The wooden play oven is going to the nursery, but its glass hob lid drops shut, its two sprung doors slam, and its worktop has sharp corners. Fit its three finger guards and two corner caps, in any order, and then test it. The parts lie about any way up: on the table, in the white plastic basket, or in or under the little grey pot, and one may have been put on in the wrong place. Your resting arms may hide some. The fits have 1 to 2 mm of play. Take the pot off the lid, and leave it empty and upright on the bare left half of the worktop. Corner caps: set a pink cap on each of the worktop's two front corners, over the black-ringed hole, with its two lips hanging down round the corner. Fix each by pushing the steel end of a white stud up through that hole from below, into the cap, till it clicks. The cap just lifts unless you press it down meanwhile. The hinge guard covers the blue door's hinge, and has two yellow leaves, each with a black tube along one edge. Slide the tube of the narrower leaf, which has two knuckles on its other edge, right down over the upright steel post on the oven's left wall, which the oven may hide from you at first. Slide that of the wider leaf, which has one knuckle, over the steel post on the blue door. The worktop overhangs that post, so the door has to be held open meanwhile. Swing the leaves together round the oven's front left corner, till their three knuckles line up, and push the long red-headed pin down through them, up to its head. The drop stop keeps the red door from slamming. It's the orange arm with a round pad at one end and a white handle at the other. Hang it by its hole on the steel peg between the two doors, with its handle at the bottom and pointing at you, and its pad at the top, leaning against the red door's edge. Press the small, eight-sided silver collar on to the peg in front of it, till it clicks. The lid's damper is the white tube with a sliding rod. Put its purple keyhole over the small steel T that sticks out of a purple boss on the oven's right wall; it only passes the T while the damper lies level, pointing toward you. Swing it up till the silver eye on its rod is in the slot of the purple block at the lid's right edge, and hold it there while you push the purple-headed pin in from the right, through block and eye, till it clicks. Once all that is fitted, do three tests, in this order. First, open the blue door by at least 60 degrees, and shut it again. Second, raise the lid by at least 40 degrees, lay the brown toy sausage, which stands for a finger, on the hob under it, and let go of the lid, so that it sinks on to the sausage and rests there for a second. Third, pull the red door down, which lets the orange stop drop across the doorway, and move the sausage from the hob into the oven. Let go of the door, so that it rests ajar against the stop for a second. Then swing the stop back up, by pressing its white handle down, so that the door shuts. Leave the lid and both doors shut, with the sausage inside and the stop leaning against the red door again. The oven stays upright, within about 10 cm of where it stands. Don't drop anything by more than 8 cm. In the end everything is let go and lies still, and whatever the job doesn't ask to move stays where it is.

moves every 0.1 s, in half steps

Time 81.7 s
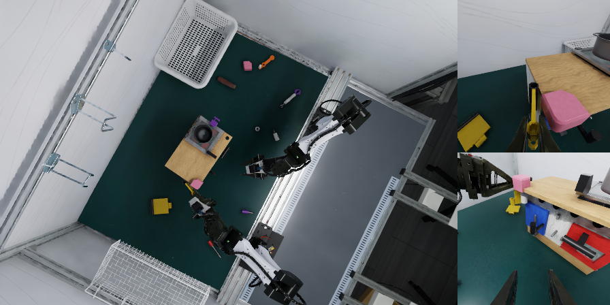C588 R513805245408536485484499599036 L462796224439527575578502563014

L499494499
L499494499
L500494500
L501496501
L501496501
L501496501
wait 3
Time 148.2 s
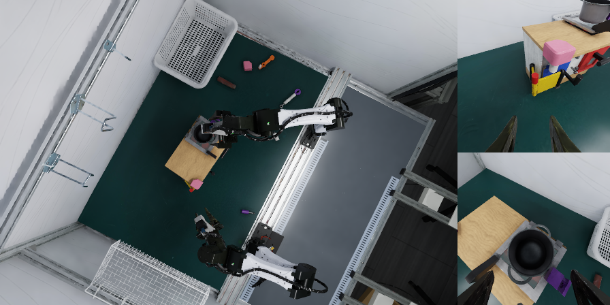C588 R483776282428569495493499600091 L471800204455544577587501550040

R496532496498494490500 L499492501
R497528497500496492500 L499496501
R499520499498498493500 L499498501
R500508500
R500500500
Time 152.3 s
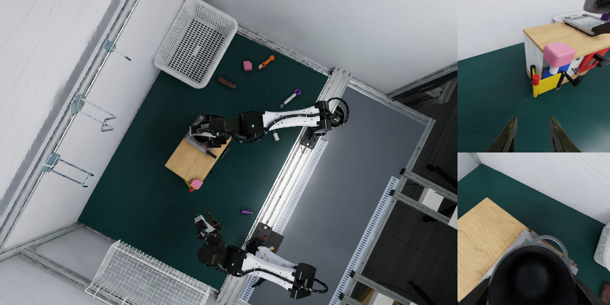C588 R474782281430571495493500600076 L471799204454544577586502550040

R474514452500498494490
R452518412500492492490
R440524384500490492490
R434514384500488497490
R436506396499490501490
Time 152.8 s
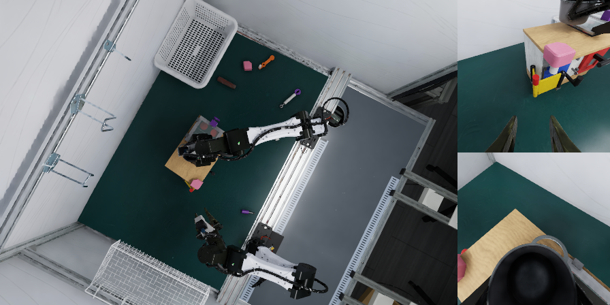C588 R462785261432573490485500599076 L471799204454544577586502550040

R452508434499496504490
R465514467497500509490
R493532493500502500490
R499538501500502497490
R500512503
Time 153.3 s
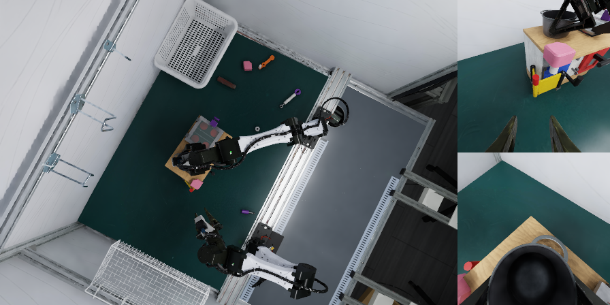C588 R457791254432573489483500599076 L471799204454544577586502550040

R501504501
R506504503
R506504503
R509504503
R509504503
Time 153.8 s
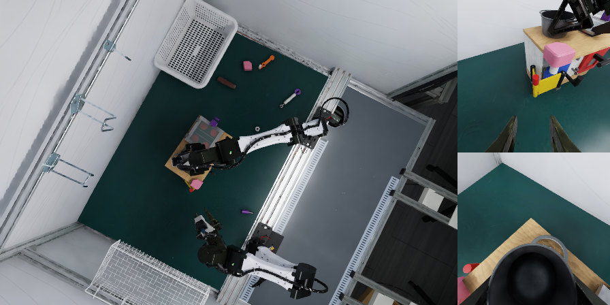C588 R456791254431572488483500599076 L471799204454544577586502550040

R509504503
R509504503
R509504503
R507504501
R506504503
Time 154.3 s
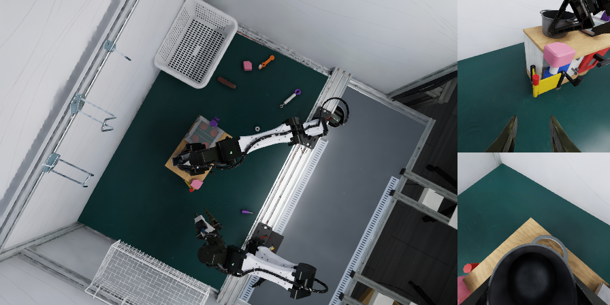C588 R456791254431572488484500599076 L471799204454544577586502550040

R506504503
R506504503
R504504501501500499517
R504504501501500499517
R503502500501500499515
R491484497499500507500
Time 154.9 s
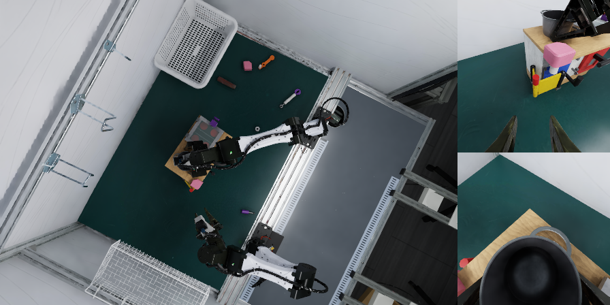C588 R458794255434575489484500599092 L471799204454544577586502550040

R491482497499498507500
R491484497499498507500
R510468501
R531454505500500503500
R550440509
R557428510500502503500
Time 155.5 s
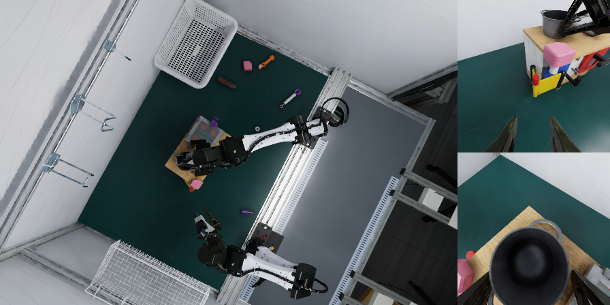C588 R463789256435575489484500599092 L471799204454544577586502550040

R561430498500506503460
R562436482499510501460
R575484448496516493465
R586524422494522486486
R592564408495526479493
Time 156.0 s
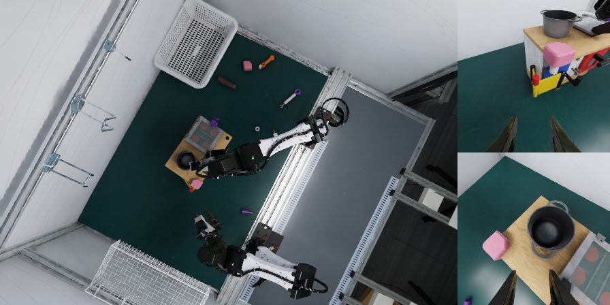C588 R478783247437577491489502599039 L471799204454544577586502550040

R588586407495528476500
R583596414497530475500
R582600421498532473500
R581604419498532473500
R581620417501532470500
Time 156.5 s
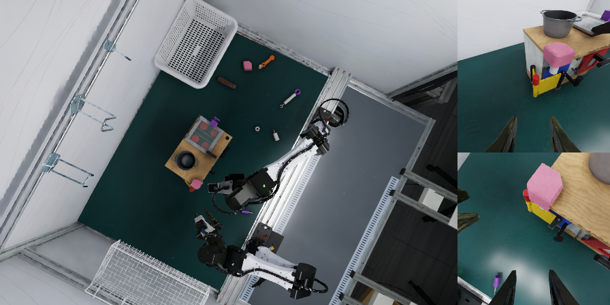C588 R496797226449586495500507600039 L471799204454544577586502550040

R583634417504530465500
R586634417506530465500
R586624417505530466500
R585610412502528472500
R579598418502524475500
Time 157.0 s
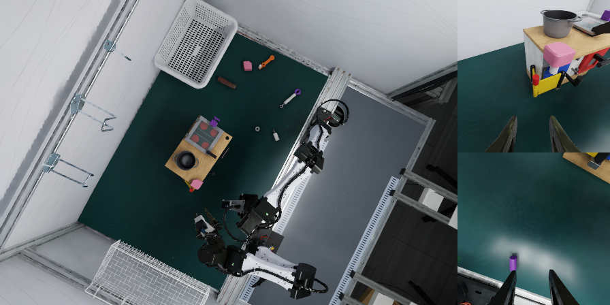C588 R512818209466594502513503599039 L471799204454544577586502550040

R572592425501520476500
R551574444501514482500
R533560460503508486500
R517538480503506491500
R508528491503504494500
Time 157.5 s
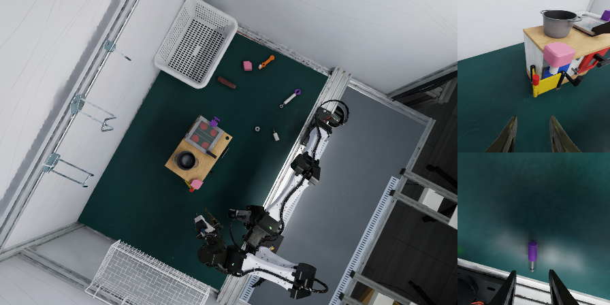C588 R520828196474597502519503598039 L471799204454544577586502550040

R508524500506504494500
R508524500506502494500
R508524500506502494500
R509526503506500494500
R509526503506500494500
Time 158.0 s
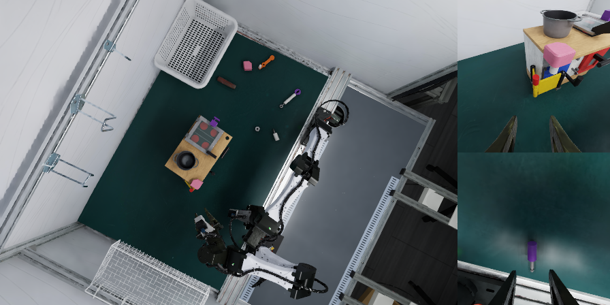C588 R521830196475597503520502598039 L471799204454544577586502550040

R506516500
R503508500
hold
R500496500
R499494499
R499494499
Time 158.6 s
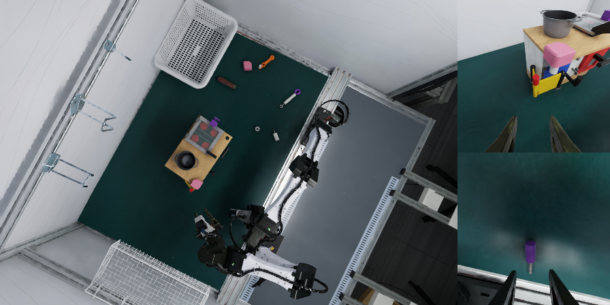C588 R522832197477597505520500598039 L471799204454544577586502550040

R499494499
hold
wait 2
R501504501498498487500
R501508504498496473500
R493510499497498480500
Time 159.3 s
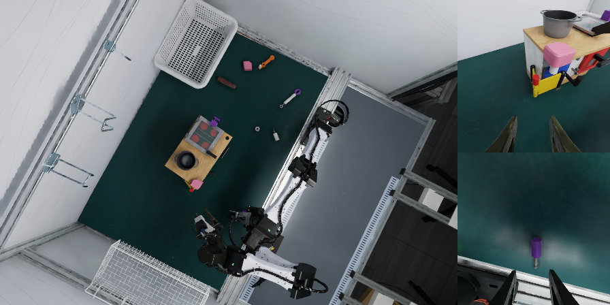C588 R521830194480598501519503598039 L471799204454544577586502550040

R485518505498498490500
R487534513
R486542506500498497500
R485554507
R482558507
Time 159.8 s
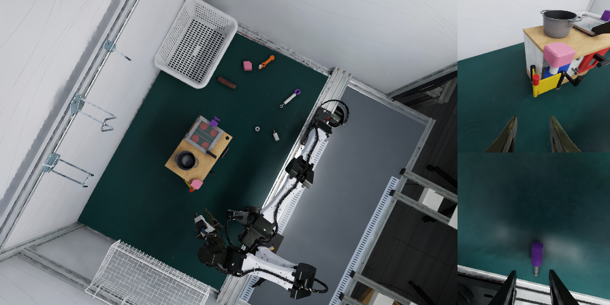C588 R521835194485599502519501598039 L471799204454544577586502550040

R479552507
R479548507499500501500
R485530507499500501500
R487516507500500500500
R490510510
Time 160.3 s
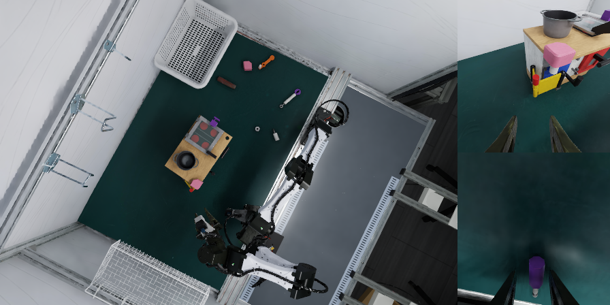C588 R520842195485599502519501598039 L471799204454544577586502550040

R490508510
R490508510
R490508510
R490508510
R492508509
R496508507
R499508504
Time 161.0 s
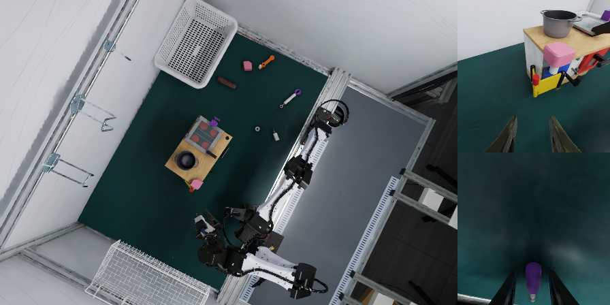C588 R519842196485599502520501598039 L471799204454544577586502550040

R501506501501498499461
R501502499500500500461
R501502499500500500484
R501502499500500500486
R503502500500500500486
R501502501500500500486
R503484514
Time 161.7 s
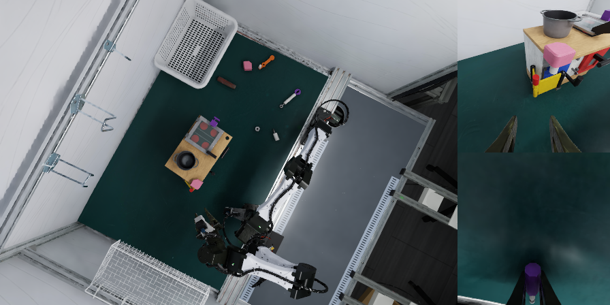C588 R519843196485599502519501598015 L471799204454544577586502550040

R505468527501498499490
R503450534
R499434538500500500490
R498434528
R499438516
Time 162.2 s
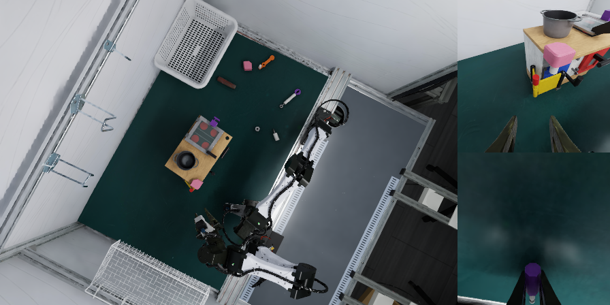C588 R519840201487599504519498598015 L471799204454544577586502550040

R499446504494500506490
R501456501
R501460501
R500458500
R500462500
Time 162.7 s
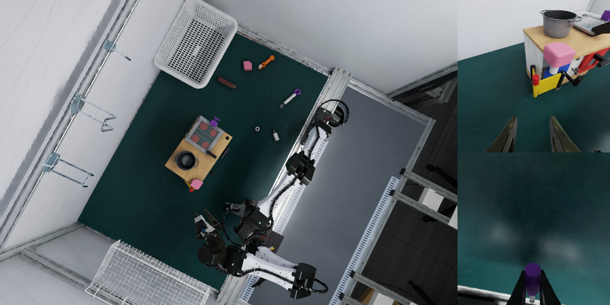C588 R519837202486599503519500598015 L471799204454544577586502550040

R500472500
R499490501
R500504503
R500508500
R500506500
R500506500
R500506500
R499506501
R500506500
R500506500
R499506501
R499506501
R496504518499516501490
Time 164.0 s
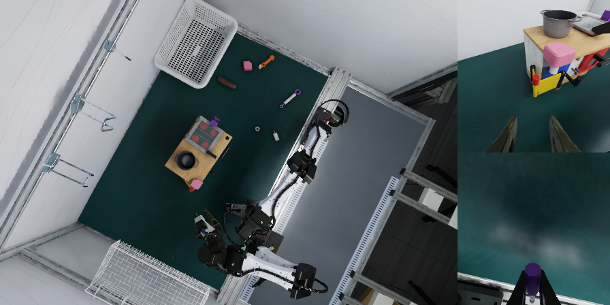C588 R519834202485599502519501598015 L471799204454544577586502550040

R494502535493530504490
R499494582493552504490
R493466613489570509490
R492448637487580513490
R494448647489584514490
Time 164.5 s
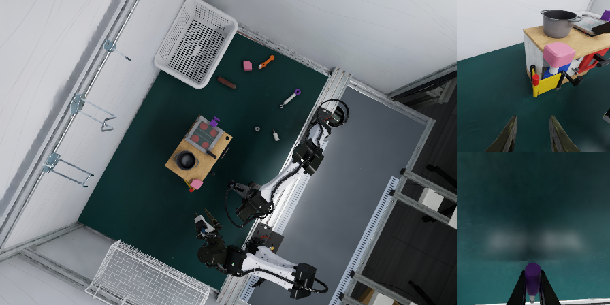C588 R523836224490599508550498587015 L471799204454544577586502550040

R503462653492584511490
R507472654494584509490
R510478654496582507490
R511478655496580507490
R514476658499580507490
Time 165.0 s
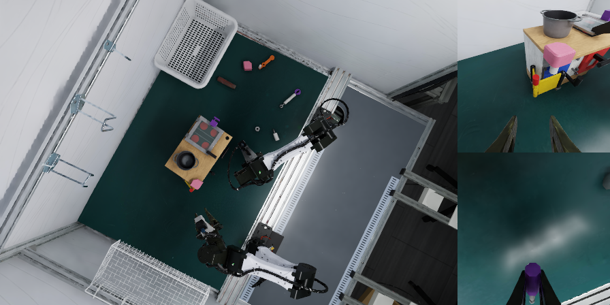C588 R527832258495599512586498550015 L471799204454544577586502550040

R515476660499578507490
R515478657500578506490
R518482660500578506490
R507488654501582504490
R498494649503584503490
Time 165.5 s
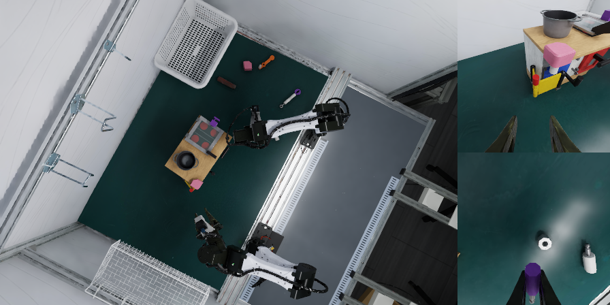C588 R530830291500599513600500499015 L471799204454544577586502550040

R473506632501586501490
R454516620503586500490
R424528605503584500490
R411536598503580500490
R428540569503558500490
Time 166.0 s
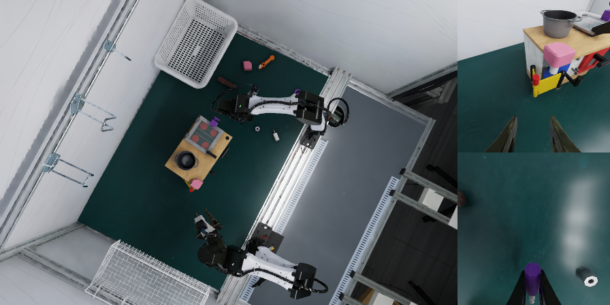C588 R519834313505599512588501452015 L471799204454544577586502550040

R453546546501536501490
R490540519501518499490
R499534507500510497490
R503524503500506497490
R506520503501504496490
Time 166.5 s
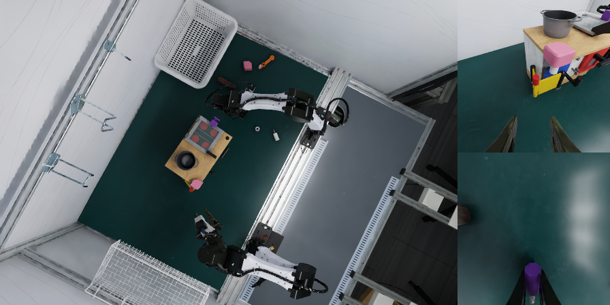C588 R513841318506599512581502441015 L471799204454544577586502550040

R507516501501504496490
R506512503501504496490
R507512501501504496490
R507512501501504496490
R507510501
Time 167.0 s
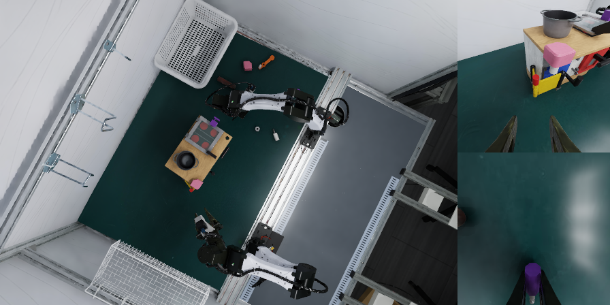C588 R513842318507599512580501440015 L471799204454544577586502550040

R504506501
hold
hold
hold
hold
R500500500499500499516
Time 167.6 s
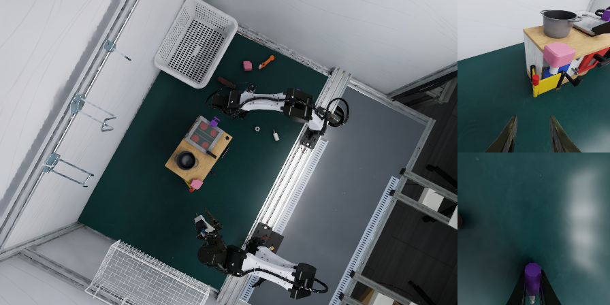C588 R514843318508599512579501439016 L471799204454544577586502550040

R500500500499500499516
R500498500499500499514
hold
R500494500
R499494499
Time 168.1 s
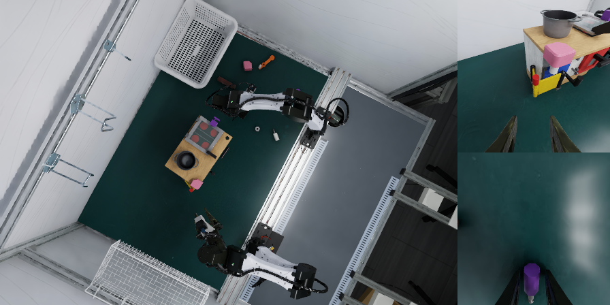C588 R514843318509599512579500439030 L471799204454544577586502550040

R504478496499500499500
R510460493499500496500
R504446493
R497438494501500501500
R519446512507502501520
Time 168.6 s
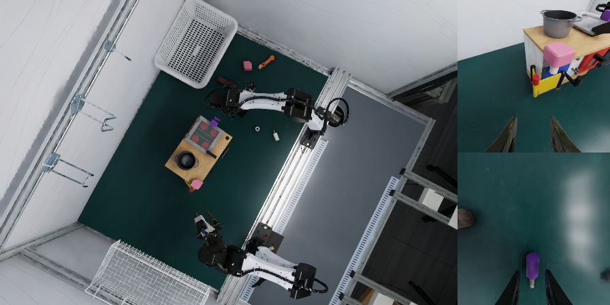C588 R514837318511599512579499439034 L471799204454544577586502550040

R544458532513504501520
R587460548518508495511
R617462563522512491500
R631466566524512490500
R637470560524512490500
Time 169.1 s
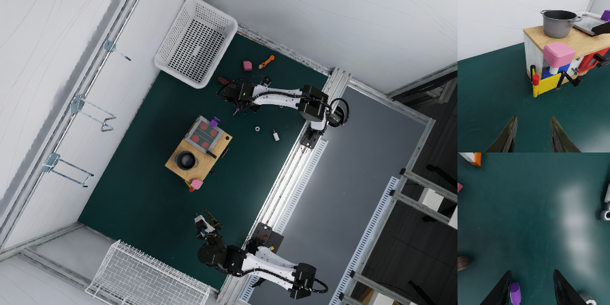C588 R533833326518596519574499433050 L471799204454544577586502550040

R638478550524510490500
R638482544525508488500
R638488536524508487500
R636494529522508485500
R626498519520506488500
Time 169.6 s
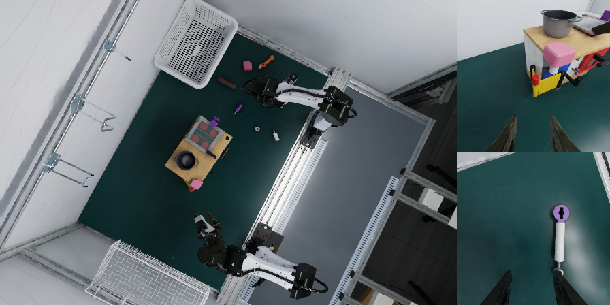C588 R559831332530592526568499427050 L471799204454544577586502550040

R615502514517506488500
R585502507513504493500
R559504505510502496500
R530502504507500498500
R514500505507498501500
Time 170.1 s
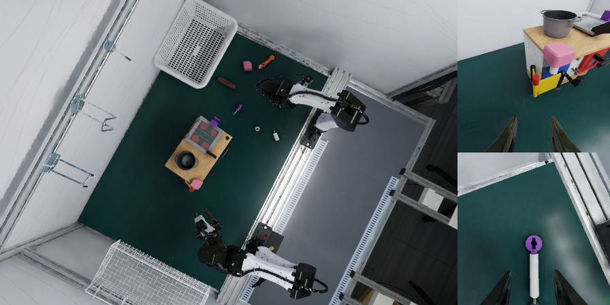C588 R576832332537588529564498423050 L471799204454544577586502550040

R506498506507498501500
R506500506504498501500
R504500504
R506500503
R503498503
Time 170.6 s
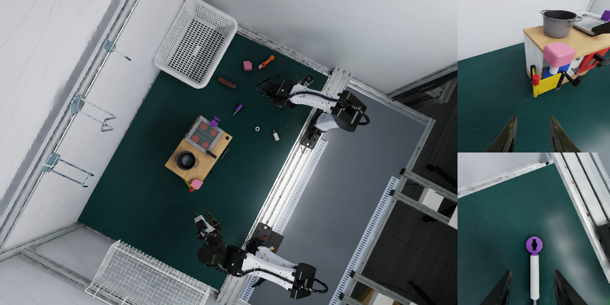C588 R577832332537588530564499423050 L471799204454544577586502550040

R503498503
hold
hold
hold
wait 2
R499502501493478496500
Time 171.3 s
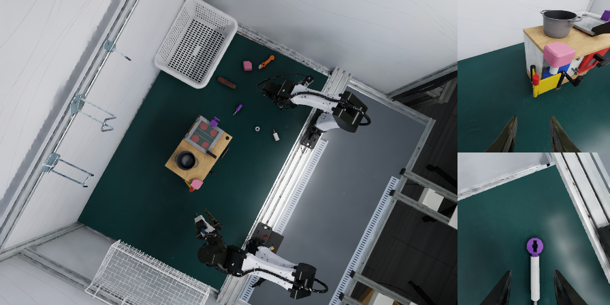C588 R577832333536588531566500425050 L471799204454544577586502550040

R496502501484456490500
R497500503476434488500
R496500504470422485500
R497500503469418484500
R494502500466416484500
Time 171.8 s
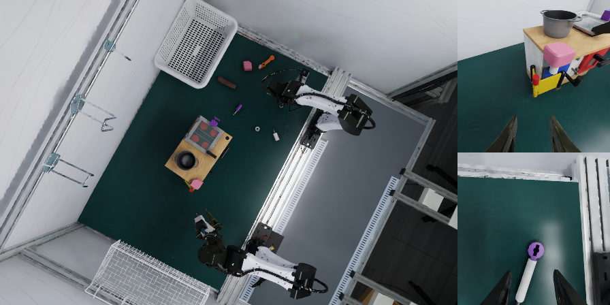C588 R578831334532589533588485455050 L471799204454544577586502550040

R493504496464416485500
R491506494463416486500
R490506493463416486500
R489506495464416488500
R489506495463416489500
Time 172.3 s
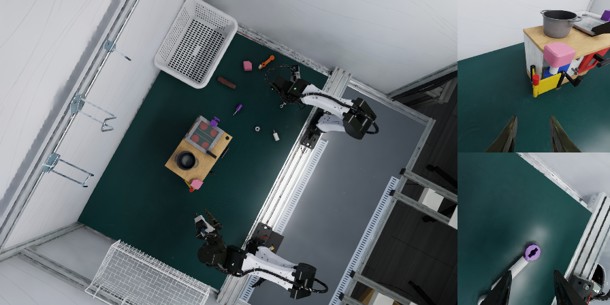C588 R579831335527591531596471499050 L471799204454544577586502550040

R489506495463416489500
R487506493463416489500
R486504495463416492500
R484502496463416492500
R483500497465416494500
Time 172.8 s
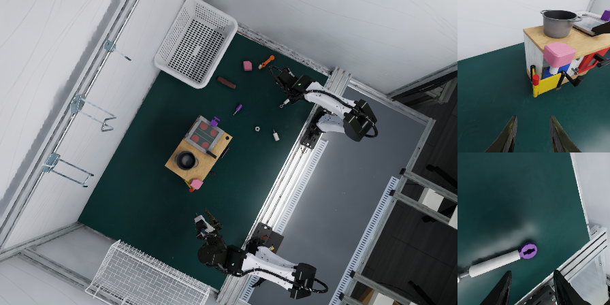C588 R581832335525594523578466553050 L471799204454544577586502550040

R480496498465416494500
R480494500465416494500
R482494499465416494500
R483498497462416494500
R484498496460418492500
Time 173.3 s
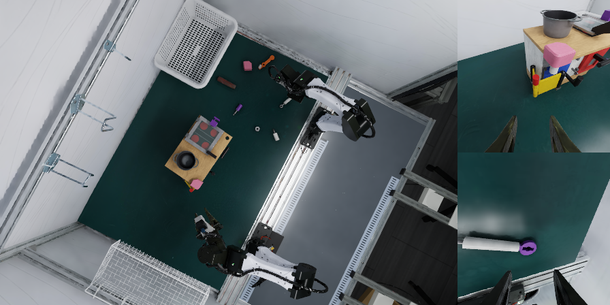C588 R581831336524595517545473585050 L471799204454544577586502550040

R483498497460418492500
R483496497463420492500
R486496497465420494500
R486496497466430495500
R486498497467440496500
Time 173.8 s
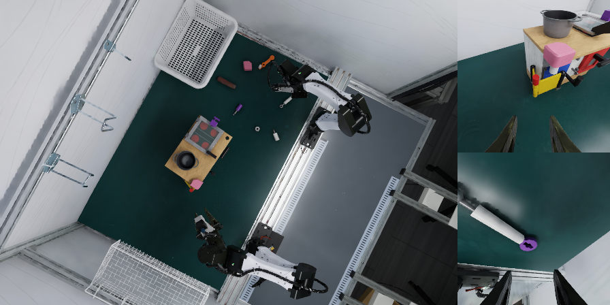C588 R582831337528595511496490599050 L471799204454544577586502550040

R483498497476458499500
R482500496482474502500
R483498495487486504500
R483500495489492506500
R483498495490496507500
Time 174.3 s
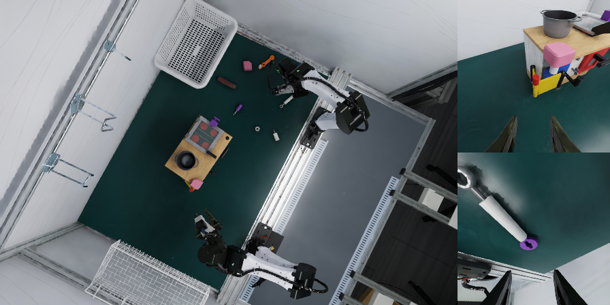C588 R582831337529595509481496598050 L471799204454544577586502550040

R484500493490498507500
R483500495490500507500
R486500495492500506500
R490500493496500504500
R496500493
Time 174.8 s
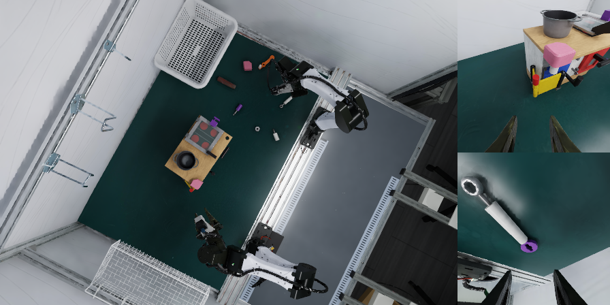C588 R580831337527596506480499598050 L471799204454544577586502550040

R499500496
hold
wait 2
R500512506501500501500
R499526510504500504500
R500538508
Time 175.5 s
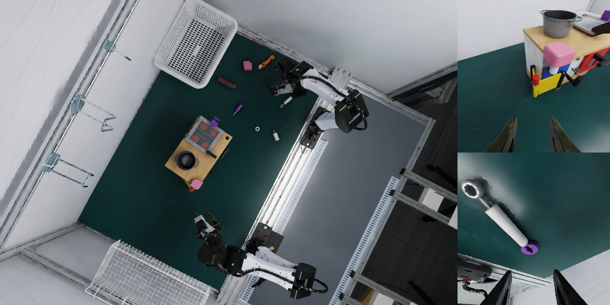C588 R579831337526596506480499598050 L471799204454544577586502550040

R504546507
R504546507
R504546510500500503500
R506548506
R509548503497500500500
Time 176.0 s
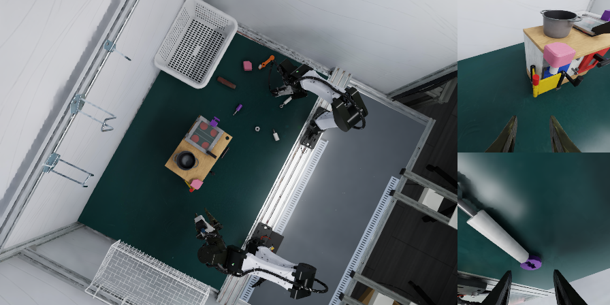C588 R581839337526596506481499598050 L471799204454544577586502550040

R508536500
R506522500499500499500
R503512500
R503510500
R503510500
R503510500
R503510500
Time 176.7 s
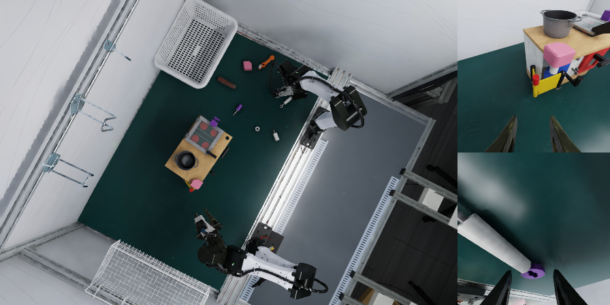C588 R582842336526596505481500598050 L471799204454544577586502550040

R503510500
R503508500
R503506500
R501502501500498500460
R500502500500498500460
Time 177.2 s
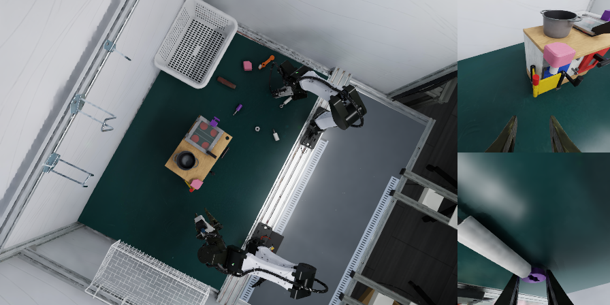C588 R583843336526596505481500598030 L471799204454544577586502550040

R500500500500500500469
R501500499499500499473
R501500499499500499473
R501500499500500500473
R501464499
R501430499
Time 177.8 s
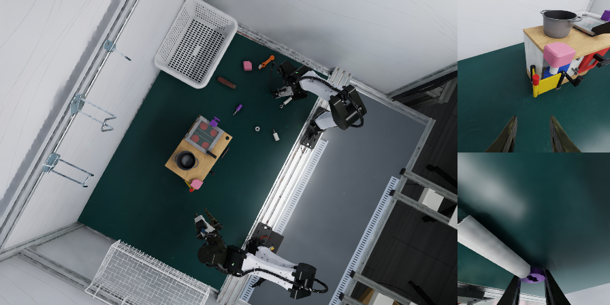C588 R583842336527596504481501598028 L471799204454544577586502550040

R500432500
R499448501
R506476494
R506486491
R501486499
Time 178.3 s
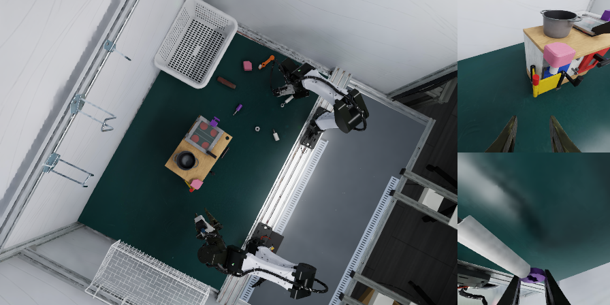C588 R583836336527596504481501598028 L471799204454544577586502550040

R500486500
R497488503
R496490504
R497494503
R499496501
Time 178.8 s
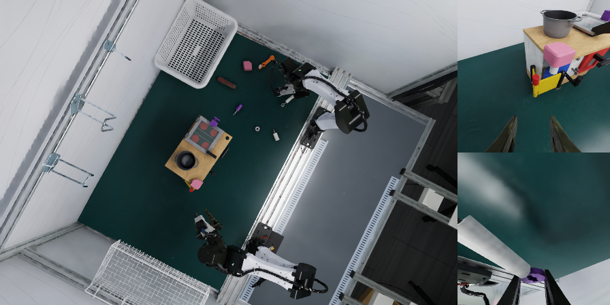C588 R583835336527596504481501598028 L471799204454544577586502550040

hold
hold
hold
hold
R469498492497488517490 L493494507503486503460
R437496484496478533490 L489488514507474507460
